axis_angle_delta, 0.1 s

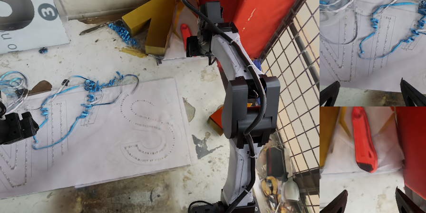R 540 -258 148, 44 -3 -90, -11 -99 -2, 69. L 292 313 238, 26 -4 -97, 17 -98 8, 91. Camera 48 -37 873, 38 -6 -92, -15 -99 0

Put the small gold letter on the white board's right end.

right position: -4.0 -0.3 3.3; rotation: -0.03 -0.18 -0.98 8.7; gripper: 7.0
left position: 0.0 0.0 0.0; gripper: 9.2
